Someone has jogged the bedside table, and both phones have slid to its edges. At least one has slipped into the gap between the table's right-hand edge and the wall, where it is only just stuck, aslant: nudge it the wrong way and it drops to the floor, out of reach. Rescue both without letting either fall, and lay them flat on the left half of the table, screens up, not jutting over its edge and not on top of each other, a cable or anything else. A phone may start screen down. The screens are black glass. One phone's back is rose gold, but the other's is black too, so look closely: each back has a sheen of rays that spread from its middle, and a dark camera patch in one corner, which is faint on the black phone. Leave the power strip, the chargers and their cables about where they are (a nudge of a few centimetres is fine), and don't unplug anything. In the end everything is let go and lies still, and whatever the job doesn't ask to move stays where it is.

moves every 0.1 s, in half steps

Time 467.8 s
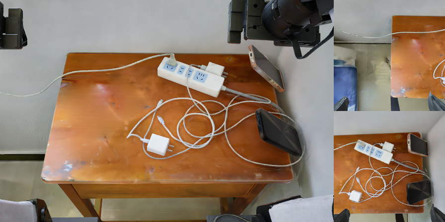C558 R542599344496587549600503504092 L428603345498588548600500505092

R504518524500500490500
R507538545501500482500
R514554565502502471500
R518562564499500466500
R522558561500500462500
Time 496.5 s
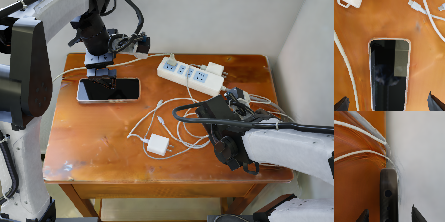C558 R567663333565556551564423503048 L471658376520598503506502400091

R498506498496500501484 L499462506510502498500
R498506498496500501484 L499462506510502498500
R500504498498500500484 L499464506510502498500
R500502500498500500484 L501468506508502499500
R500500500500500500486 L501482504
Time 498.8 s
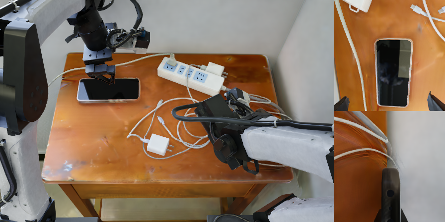C558 R567663332566558548563423506015 L472654377522597510507509401091

R466454501 L544498499525478490500
R449432508510500502490 L553492492524476488500
R449430522521500507490 L541494492517478491500
R444422531528502508490 L535496489515476490500
R447416522521504505490 L535498491518476487500
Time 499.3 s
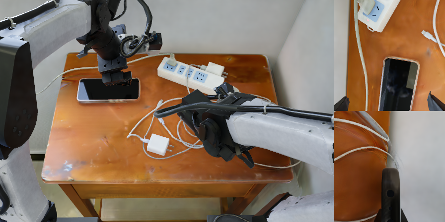C558 R559654329566561544562423513015 L480653377527592529518525405091

R451426522519502505490 L531496489516480487500
R446424529514504514490 L532492483516478485500
R443422525500506516490 L534492485517478481500
R449434524500504514490 L530494483512480484500
R451444522493504521490 L531492479511480480500
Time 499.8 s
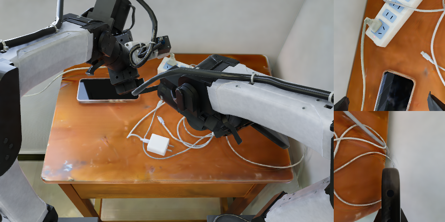C558 R551643331565566539567427513015 L486652375533585542529533410091

R458446515481502523490 L533492479517478477500
R458442517474500530490 L538490468518478471500
R462446516469498533490 L535488462515476467500
R466452513467494533490 L530488459513476466500
R465458511467490537490 L528488457511478464500
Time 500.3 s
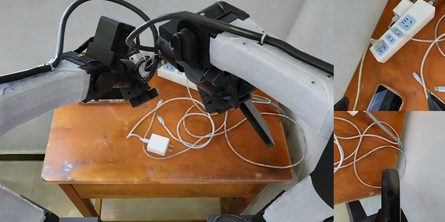C558 R542632333550584520581446524015 L494648368544568559546539420091

R463462512470486541490 L524488456508480462500
R463464512472484543490 L519490455508480462500
R459468512475480546490 L517490453506482461500
R459472512477478548490 L515490451506484459500
R456476515484476551490 L511490450504486457500
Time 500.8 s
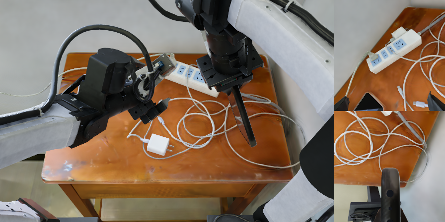C558 R537626335523597504591477535015 L499644358555548568561533428091

R454478517486474553490 L506490446502488457500
R453480521492472554490 L502490445500490458500
R449480526496470555490 L500490445500490458500
R448482532503468556490 L498492446497492456500
R449484538507468558490 L496494446495494456500
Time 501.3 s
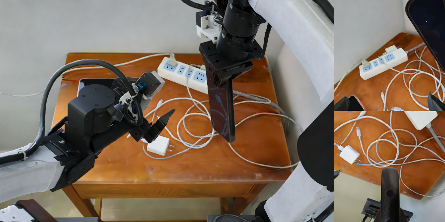C558 R531625340493600498589507546015 L500640347565526572570518431091

R451482540511468559490 L497496452495496456500
R453482540515468558490 L500494458495496456500
R455478539519468556490 L516504485491498465500
R460482530518468552490 L526512508490498473500
R466486517512474541490 L525518516488496486500
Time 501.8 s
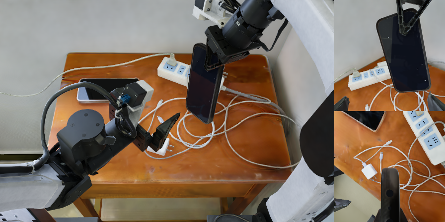C558 R527625349463593504576528558015 L503638342569509571571502430091

R471486510511478533490 L523524517489496494500
R475484510512482528490 L521498521497496492500
R479484511512484526490 L522494525497496494500
R483484509512486523490 L524486525501496494500
R483484509511488521490 L524480525503496491500
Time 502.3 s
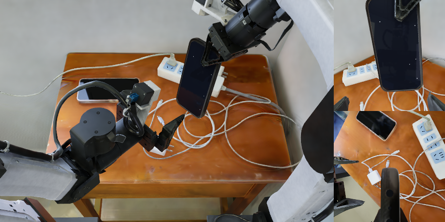C558 R526624351452588505568534565015 L506642344569512571572499430091

R483486509509488521490 L522486525501498494500
R485484506509490521490 L522484523501498494500
R485486508509490519490 L522482523503498493500
R484486504509492517490 L517484520503498493500
R486486502508492513490 L514484514501498494500
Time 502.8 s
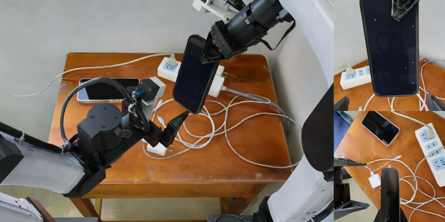C558 R525624353447585506565536568015 L508642346569512571572499431091

R488486500506494511490 L512484512501498494500
R488486500506494511490 L512482510501498494500
R488486502506494511490 L510484511501498494500
R490488502505496509490 L510484511501498494500
R494492499503498506490 L507490509
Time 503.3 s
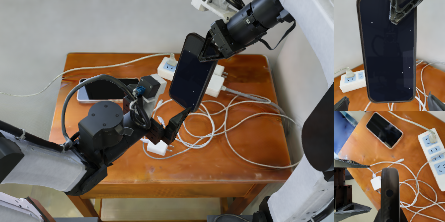C558 R524623353444582506562537569015 L509640347569511571572498431091

R496494499 L505496505
R500494498 L502498502
R500496498
R502496500
R502496500
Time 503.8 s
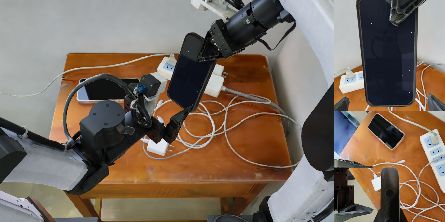C558 R523623353443582506561538570015 L509640348569510572573497431091

R502496498
R500496500
R500496500
R502496500
R502496500
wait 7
L505498503
L509496507500500498500
L511494508
L511496508495500497500
L510496511495498497500
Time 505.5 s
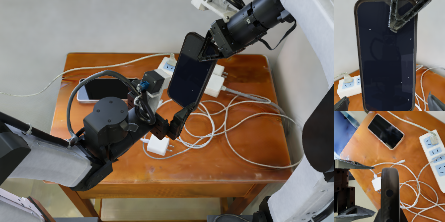C558 R524623353443582506561537570015 L511638349569509572572497431091

L507500509493498497500
L508508511494498499500
L508510511
L508510511
L508506511
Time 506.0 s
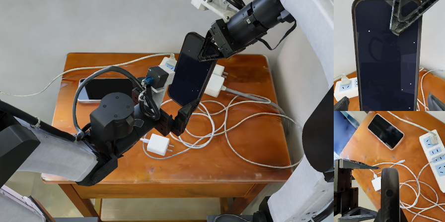C558 R524623353443582506561537570015 L513638351569509572572495431091

L510504513
L510504513
L510502511
L510500511
L510502511
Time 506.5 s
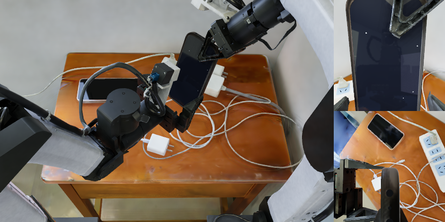C558 R524623353443582506561537570015 L516639354569510572572495431091

L508502513
L510504513
L508502513
L508502513
L508502513
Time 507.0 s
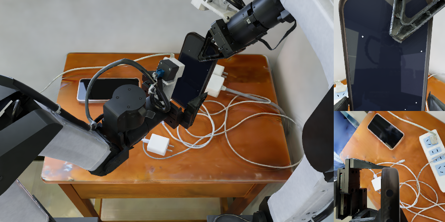C558 R524623353443582506561537570015 L518639356569509572572495431091

L508504511
L503504508
L501502504
hold
hold
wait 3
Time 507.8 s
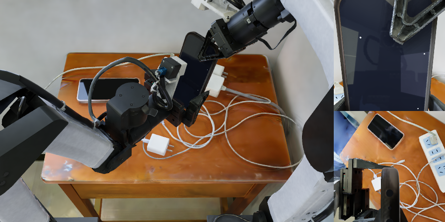C558 R524623353443582507561537570015 L519639357569509572573494431091

hold
L498502502500500500491
L498502500500500500491
L498502500500500500482
L500500500500500500482
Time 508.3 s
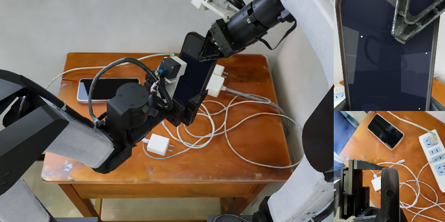C558 R524623353443582507561537570015 L519640357568510572573494432085

L500500500500500500491
L500500500500500500491
L500500500500500500491
hold
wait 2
R498500500500498502528
